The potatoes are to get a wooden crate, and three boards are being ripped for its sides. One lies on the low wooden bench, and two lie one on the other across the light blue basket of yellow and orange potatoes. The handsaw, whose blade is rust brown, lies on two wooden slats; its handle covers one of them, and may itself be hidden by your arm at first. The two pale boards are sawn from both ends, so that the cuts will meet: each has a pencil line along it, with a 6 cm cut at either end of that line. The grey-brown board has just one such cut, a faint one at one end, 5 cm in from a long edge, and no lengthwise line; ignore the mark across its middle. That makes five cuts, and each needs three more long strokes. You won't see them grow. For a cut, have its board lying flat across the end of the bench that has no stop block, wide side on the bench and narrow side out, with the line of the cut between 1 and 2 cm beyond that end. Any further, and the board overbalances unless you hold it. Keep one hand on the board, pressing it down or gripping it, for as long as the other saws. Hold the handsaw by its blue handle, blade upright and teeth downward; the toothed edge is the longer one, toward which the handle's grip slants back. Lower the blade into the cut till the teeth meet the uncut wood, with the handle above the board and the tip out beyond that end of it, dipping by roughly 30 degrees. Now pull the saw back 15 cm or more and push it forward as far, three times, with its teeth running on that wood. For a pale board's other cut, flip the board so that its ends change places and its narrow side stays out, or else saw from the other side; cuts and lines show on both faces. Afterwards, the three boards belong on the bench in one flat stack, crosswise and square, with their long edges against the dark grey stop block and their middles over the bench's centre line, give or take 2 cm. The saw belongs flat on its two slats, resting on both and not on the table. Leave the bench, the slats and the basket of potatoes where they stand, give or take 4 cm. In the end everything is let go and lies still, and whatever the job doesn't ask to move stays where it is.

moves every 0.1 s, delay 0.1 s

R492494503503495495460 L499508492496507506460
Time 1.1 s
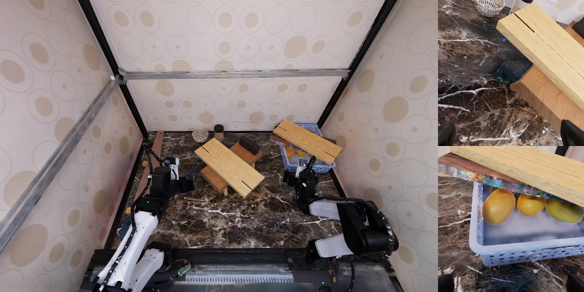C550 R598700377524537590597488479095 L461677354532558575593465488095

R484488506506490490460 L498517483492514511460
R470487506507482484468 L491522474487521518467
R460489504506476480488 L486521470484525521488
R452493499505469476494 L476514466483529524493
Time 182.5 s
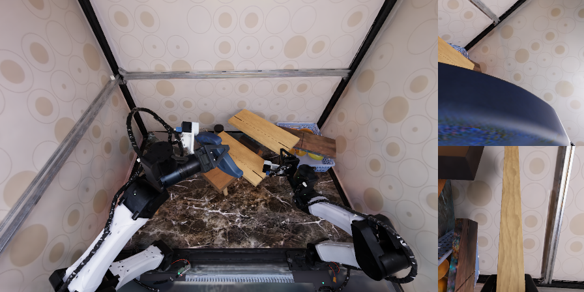C550 R567666381486503599496400503019 L503604335584504554535421450028

R472472484510508505490
R471473484510507505490
R471473484510507506490
R469474485509507507490
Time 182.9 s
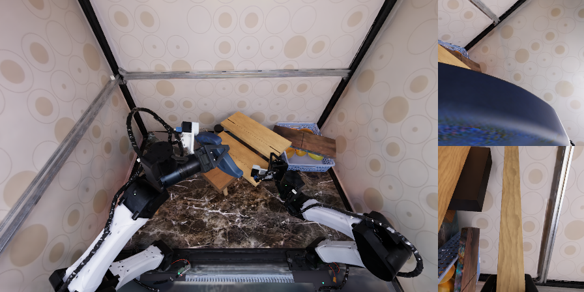C550 R555666374490504599494400503019 L503604335584504554535421450028

R467474484510506508490
R465471484510505509490
R465469483511505511490
R477467489511505512490
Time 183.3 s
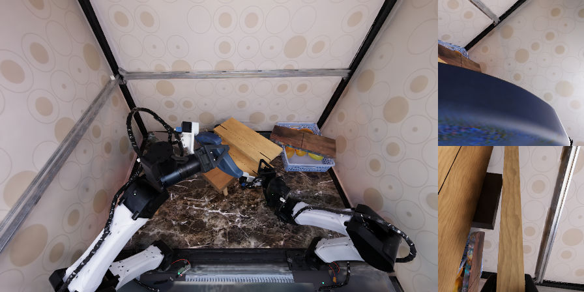C550 R542669367493505600489401504019 L503604335584504554535421450028

R478470488510504512490
R476475484508504511490
R470482480507504510490
R474484485506502509490
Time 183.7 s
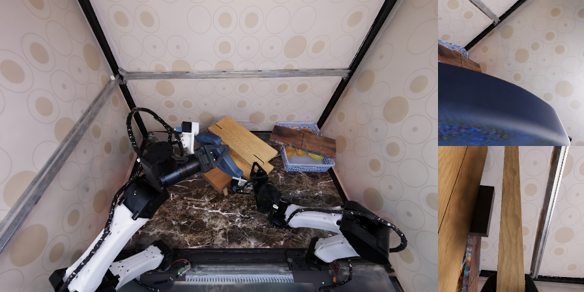C550 R535666361497501600492400500019 L503604335584504554535421450028

R472489483505500508490
R471491481504500507490
R468494477503501507490
R475494483503500507490
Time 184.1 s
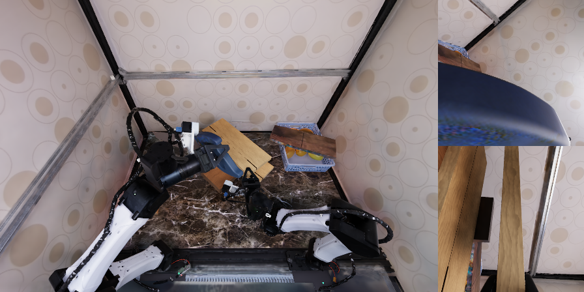C550 R526667355498499600494400499019 L503604335584504554535421450028

R473498481502498506490
R472501479502498505490
R467505475501498504490
R472505481501497503490
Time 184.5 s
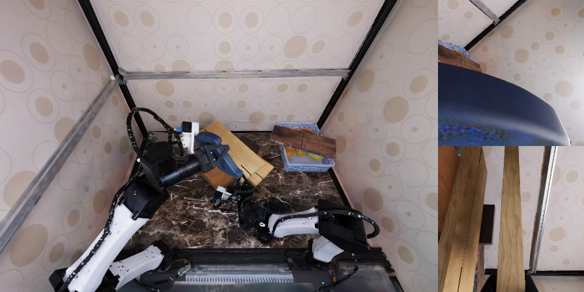C550 R519668347498498600497400498019 L503604335584504554535421450028

R471507479501495501490
R470510478501495501490
R465514474500495500490
R463517472500493499490
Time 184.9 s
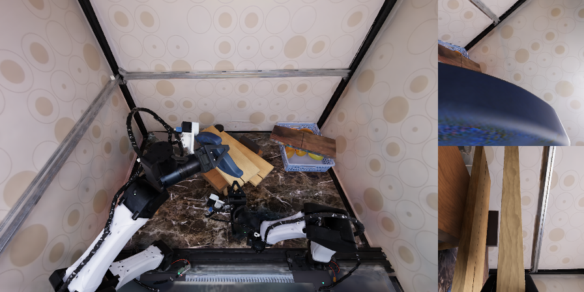C550 R512671340498498600500400498019 L503604335584504554535421450028

R465517474500491498490
R470515479501491498490
R477512487501493497490
R480512490501494497490
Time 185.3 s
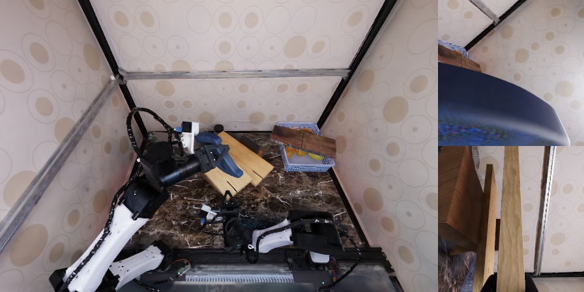C550 R505674333494498600501400498019 L503604335584504554535421450028

R481513492501493497490
R481514492501492496490
R480515492501491495490
R481515493501492494490
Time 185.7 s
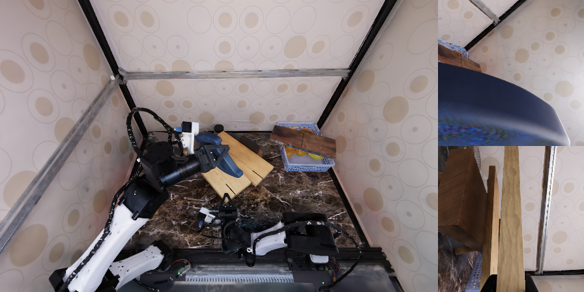C550 R504676331495498600502400498019 L503604335584504554535421450028

R482516495501492494490
R483517496501492493490
R484518497501492493490
R484515497501492493490
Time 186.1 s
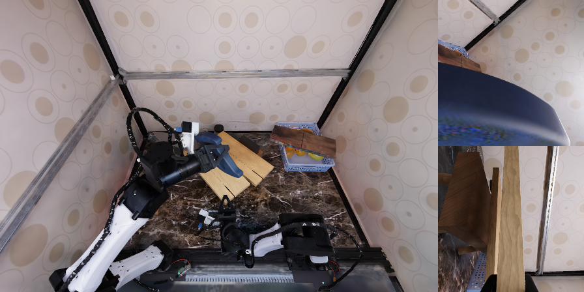C550 R503679330495499600501400499019 L503604335584504554535421450028

R484513497501492494490
R485511497501492494490
R485510497501492494490
R485510497501492495490
R485510497501492495490
R485509497501492495490
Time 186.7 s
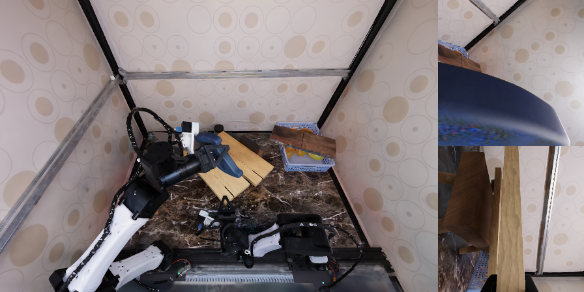C550 R503680330494499600499400499019 L503604335584504554535421450028

R486506497501492496490
R489503498501493497490
R492501499501495499490
R497500500
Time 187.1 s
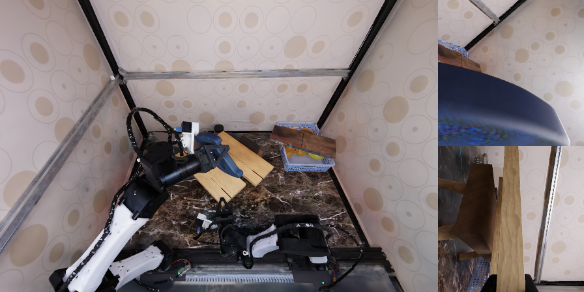C550 R499682330487498599496400498019 L503604335584504554535421450028

hold
R504499501
R505499501
R505499501
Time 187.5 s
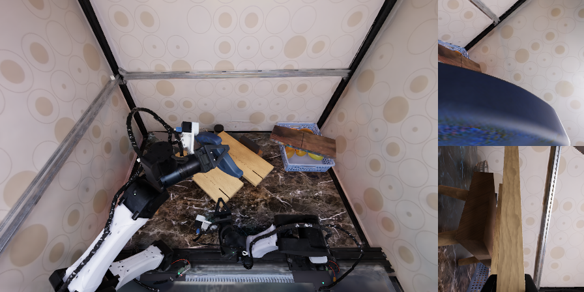C550 R499682329485498599495400497019 L503604335584504554535421450028

R505499501
R504499501
R504499501
R503499501
R502499501
hold
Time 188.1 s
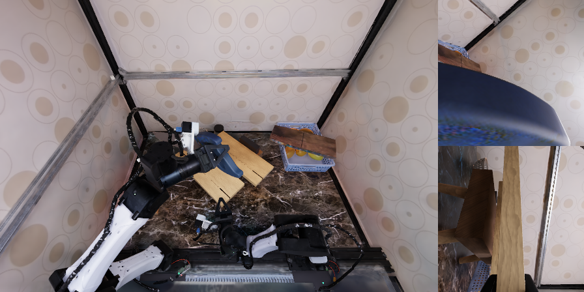C550 R499682330487498599497400497019 L503604335584504554535421450028

hold
hold
hold
R499503500
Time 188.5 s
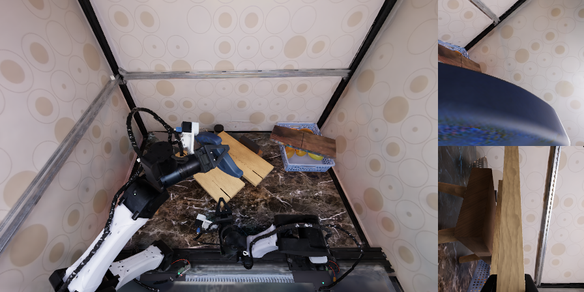C550 R500682330487498599497400497019 L503604335584504554535421450028

R499506500499500501490
R499508499
R498509499498500502490
R498511500
R498512500497500501490
R498511500497500501490
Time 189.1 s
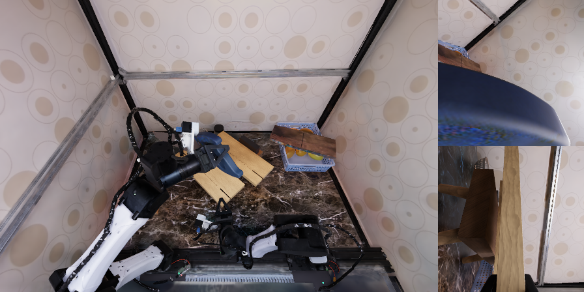C550 R499683330487499599499400499019 L503604335584504554535421450028

R498510500498500501490
R499509500
R499509500499500500490
R499511500
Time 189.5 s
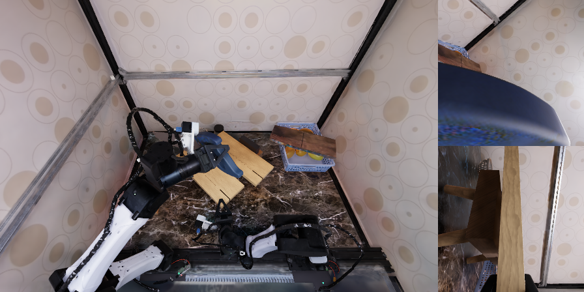C550 R499685330487500599499400500019 L503604335584504554535421450028

R499512500500500498490
R499513499500500497490
R500513500500500497490
R500509500
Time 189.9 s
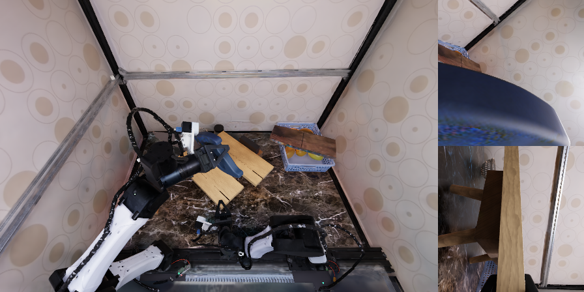C550 R499688330487500599498400500019 L503604335584504554535421450028

R500507499500500497490
R500507500500500496490
R501507500500500496490
R501507500500500496490
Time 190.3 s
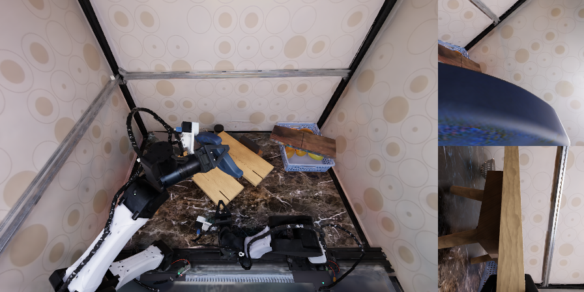C550 R499688330487500599499400500019 L503604335584504554535421450028

R501506500500500496490
R501506500500500496490
R501506500500500496490
R501506500499500496490
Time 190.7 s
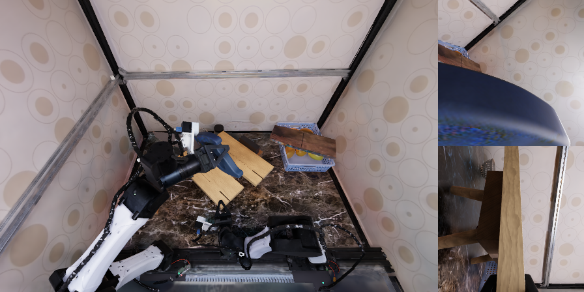C550 R499689330487500599499400500019 L503604335584504554535421450028

R500506500499500496490
R501505500499500496490
R500505500500500495490
R500505500500500495490
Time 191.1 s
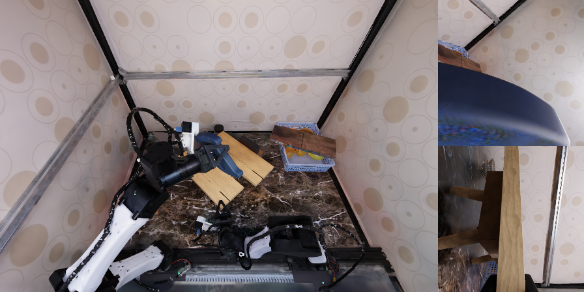C550 R499689330487500599499400500019 L503604335584504554535421450028

R500505499500500495490
R500505499500500495490
R501505500500500495490
R501505500500500495490
R501505500500500495490
R500504500500500496490
R500504500500500496490
R501504500500500497490
R501503500500500497490
R501503500500500497490
R501503500500500497490
R501503500500500497490
R501503500
R501503500
R501503500
R500503500
R500503500
R500500500
R500497500500500499490
R500497500
R500497500
R500497500500500500540
R500497500500500500540
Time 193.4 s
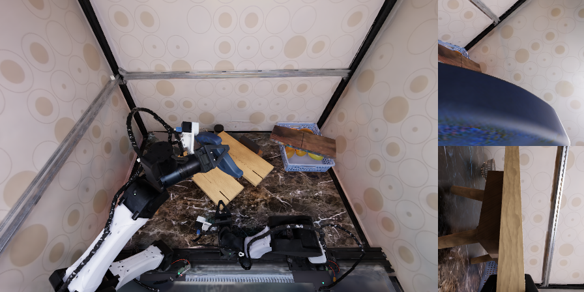C550 R499689330487501599496400500028 L503604335584504554535421450028

R500496500500500502540
R500489500500501510515
R500488501500501512509
R500488501500501512500
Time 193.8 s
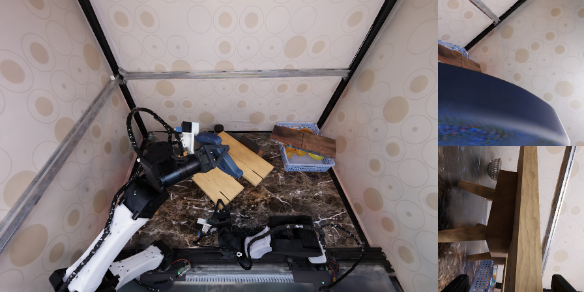C550 R499691329486502599487401500071 L503604335584504554535421450028

R500488501500501511500
R500489500500501510500
R500491500500501507500
R500493500500501505500
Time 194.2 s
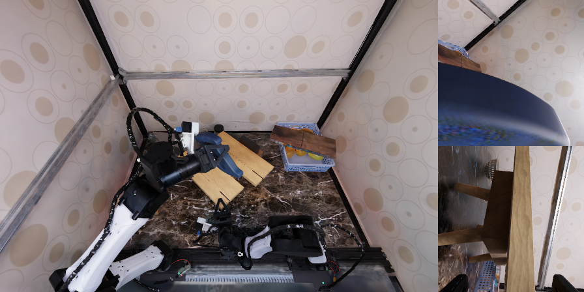C550 R499689329486501599495400500071 L503604335584504554535421450028

R499496500
hold
hold
hold
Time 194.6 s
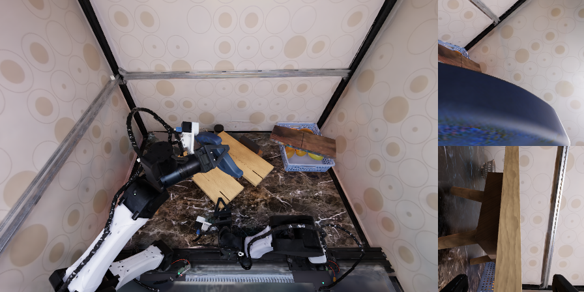C550 R498688329486500599498400500071 L503604335584504554535421450028

hold
R493500500500490500500
R485498501501480502500
R486499503501471501500
R489501505501465500500
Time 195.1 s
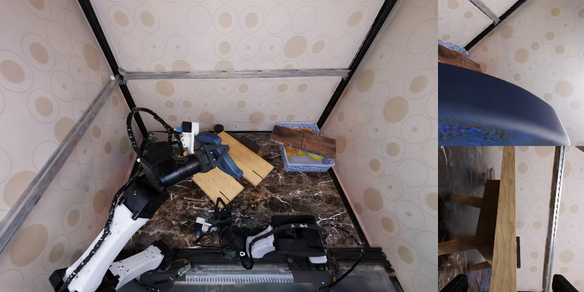C550 R497687329475500597500400500071 L503604335584504554535421450028

R494503507501464500500
R494502506501462500500
R494503503500463500500
R495503501500464500500
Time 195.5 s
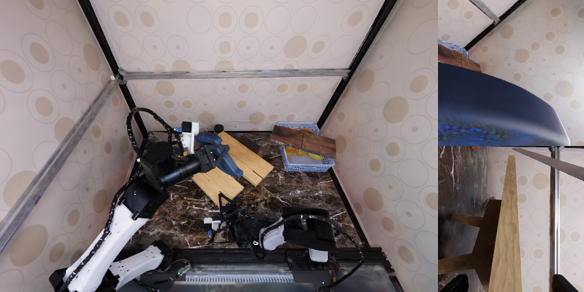C550 R499688335448501585498400500071 L503604335584504554535421450028

R497503501500467500500
R499504501500471500500
R501505501500476500500
R501504499500480500500
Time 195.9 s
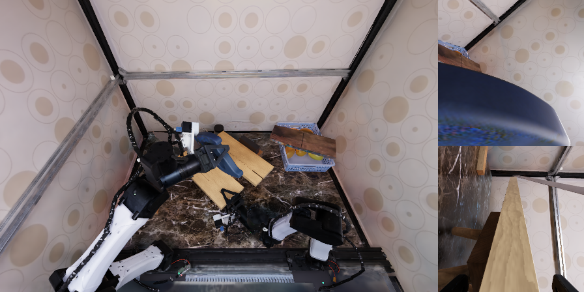C550 R501689340430502571498400501071 L503604335584504554535421450028

R502503499500486500500
R503503499500491500500
R502502497500493500500
R502504496500495499500
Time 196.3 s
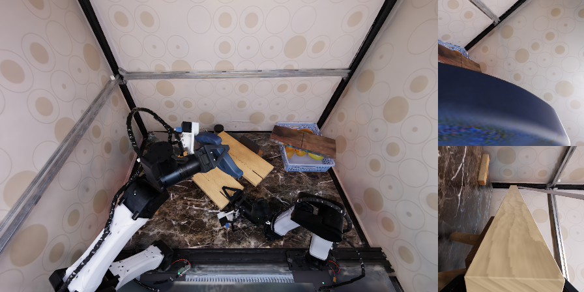C550 R502689342424502565498400501071 L503604335584504554535421450028

R502504495500496499500
R502504496
R503505496500498499460
R503505497500498499460
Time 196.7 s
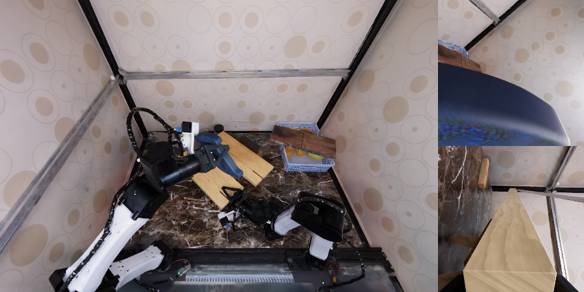C550 R501689342423502563498400501052 L503604335584504554535421450028

R502504498500499499460
R501502499500499500468
R500502499500499500478
R500505499499500499482
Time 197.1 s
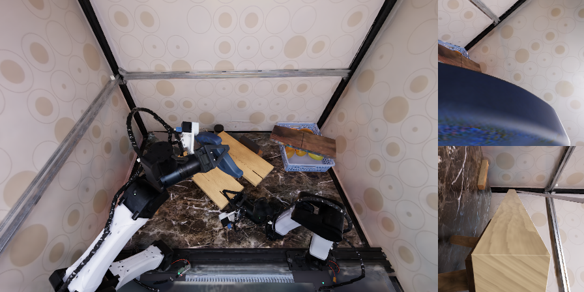C550 R502689341422501563499400500019 L503604335584504554535421450028

R500504499499500499482
R500504499499500499482
R500498499500500499490
R499492498501500499490
R499486498502500501490
R499481498503500502490
